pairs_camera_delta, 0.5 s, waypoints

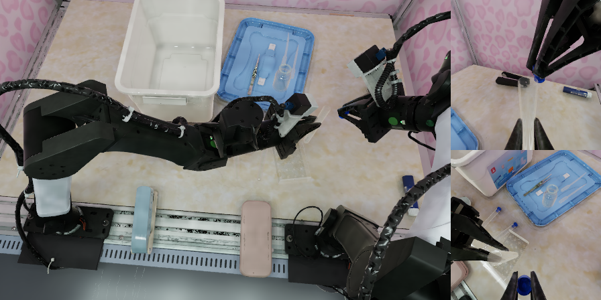R 239 -78 570, -47 -16 87, 78 -54 32, 14. L 186 -57 611, 94 -23 23, 31 87 -39, 13. Camera 704, 0 -41 -91

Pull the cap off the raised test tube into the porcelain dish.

R: position x=+28 y=+8 z=+32 rotation rx=+3.2 ry=+0.0 rz=-3.1 grip=-14 | L: position x=-2 y=+16 z=+24 rotation rx=+0.4 ry=+1.6 rz=-0.2 grip=-13
